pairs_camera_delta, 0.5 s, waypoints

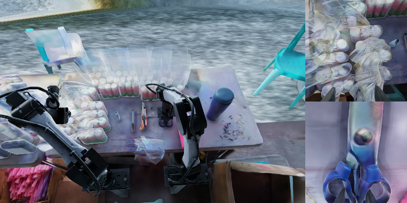R 75 114 1037, 1 66 75, 100 -6 3, 25. L -383 53 761, 2 -1 100, 100 2 -2, 50. Camera 953, 0 -53 -85

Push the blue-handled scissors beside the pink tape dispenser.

R: position x=+0 y=-3 z=-3 rotation rx=+0.3 ry=-0.1 rz=+0.1 grip=+13 | L: position x=+0 y=+0 z=+0 grip=+1
